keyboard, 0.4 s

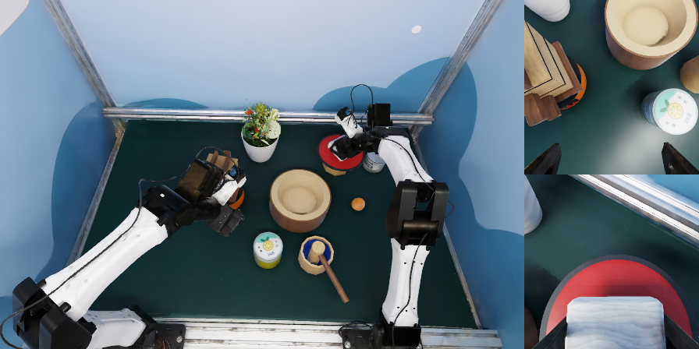R 273 784 657, -36 76 54, 83 0 55, 74. L -85 701 366, 36 84 41, 75 0 -67, 86. Camera 901, 1 83 56, 100 -1 0

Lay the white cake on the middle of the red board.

R> f5 w1 i1 l1 x42
